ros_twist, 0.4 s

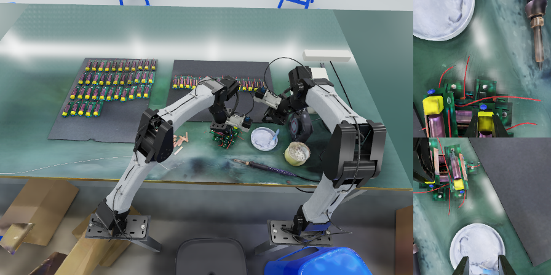R 390 -208 135, 21 46 -87, 91 -41 1, 29. L 354 -68 72, -14 -35 -93, -93 36 1, 14. Camera -131 3 836, 52 2 -86, 3 -100 0

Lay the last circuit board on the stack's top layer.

right_twist: {linear: {x: 0.000, y: 0.000, z: 0.000}, angular: {x: 0.00, y: 0.00, z: 0.00}}
right_gripper: {position: 0.030}
left_twist: {linear: {x: 0.001, y: 0.000, z: 0.000}, angular: {x: 0.01, y: 0.00, z: -0.02}}
left_gripper: {position: 0.007}
